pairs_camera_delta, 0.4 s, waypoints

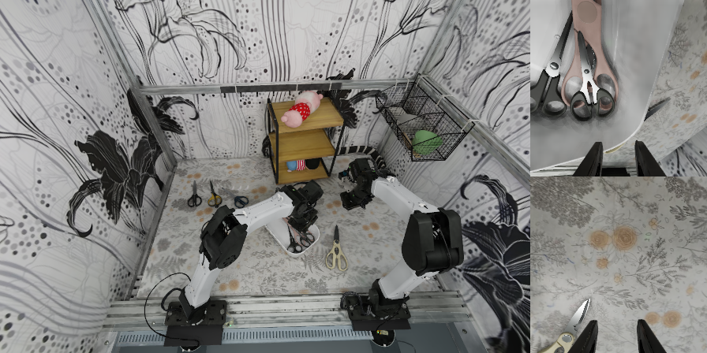R 345 113 884, 3 44 90, 95 -28 11, 37. L 167 193 841, 38 55 75, 68 -71 17, 27. Camera 874, -3 -65 -76

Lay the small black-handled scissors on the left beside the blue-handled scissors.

R: position x=+0 y=+0 z=+0 grip=-1 | L: position x=+4 y=+64 z=+34 rotation rx=-5.6 ry=-4.3 rz=+5.9 grip=-1
